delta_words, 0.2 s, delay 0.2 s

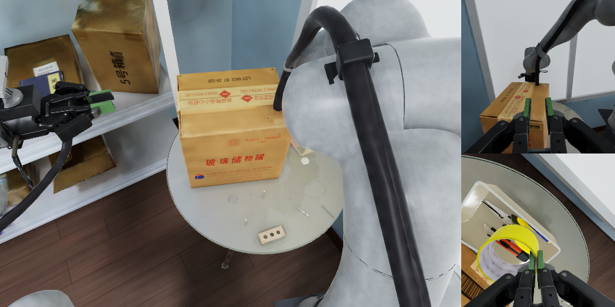R 299 739 599, -1 100 0, 95 1 -33, 7. L -231 418 389, 95 0 31, 31 0 -95, 25. Camera 838, 1 84 55, 100 -1 0

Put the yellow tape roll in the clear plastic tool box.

R right 1 down 18 away 2 tipaway 0 close 6 L right 0 open 1
